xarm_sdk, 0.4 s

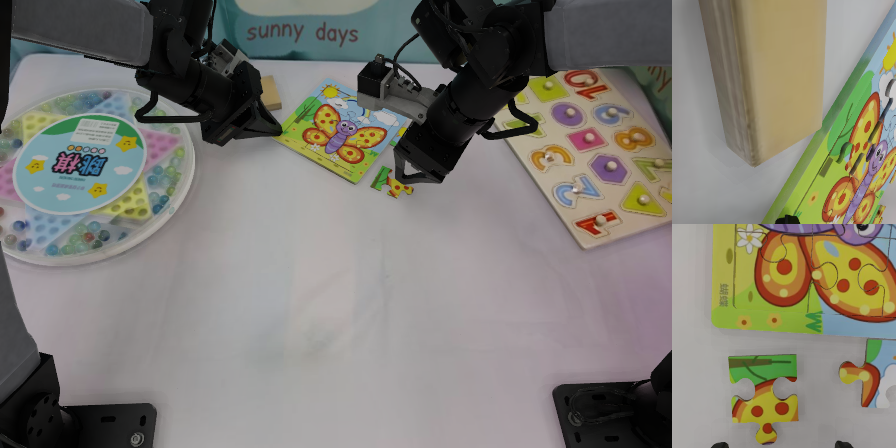R 314 -87 47, 16 27 -95, 84 -55 -2, 50. L 403 96 17, 14 -66 -73, 14 -72 68, 0. Camera -61 44 533, 50 -5 -86, -5 -100 3
right.set_servo_cartesian([313.8, -86.7, 47.0, -178.9, -18.3, 56.4])
right.set_gripper_position(458)
left.set_servo_cartesian([402.9, 96.1, 17.3, 137.2, -0.7, 11.4])
left.set_gripper_position(0)

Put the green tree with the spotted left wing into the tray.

right.set_servo_cartesian([306.1, -80.9, 39.9, -179.8, -21.3, 58.9])
right.set_gripper_position(466)
left.set_servo_cartesian([401.8, 98.9, 13.3, 138.5, 0.0, 12.3])
